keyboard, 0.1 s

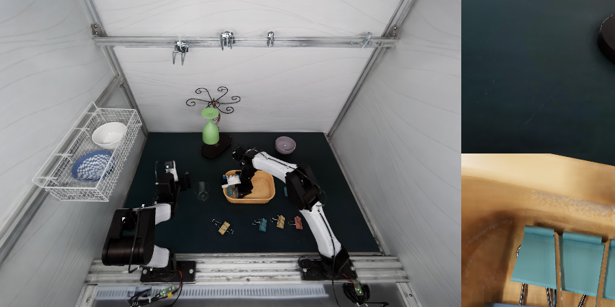R 44 858 473, -29 94 -19, -21 13 97, 60. L -247 778 512, -6 42 90, 99 -7 10, 88. Camera 880, 1 77 64, 100 -1 0

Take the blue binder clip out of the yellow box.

R> x6
